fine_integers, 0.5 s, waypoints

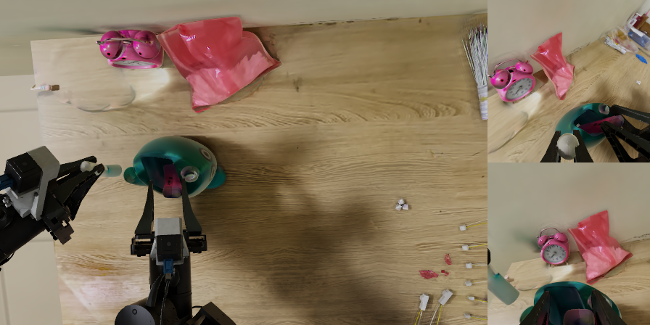R 323 241 143, 94 29 -19, 25 -95 -19, 42. L 333 336 187, 68 -54 -49, -47 -84 27, 13. Camera 480 134 809, -14 2 -99, 24 -97 -5
32272,24072,14257,-22080,-1101,-17679,4243,33343,33644,18719,23256,-4142,12169,1345

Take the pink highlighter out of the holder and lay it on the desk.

31807,23560,13374,-22234,-980,-17775,4242,33358,33657,18643,23253,-4124,12143,0
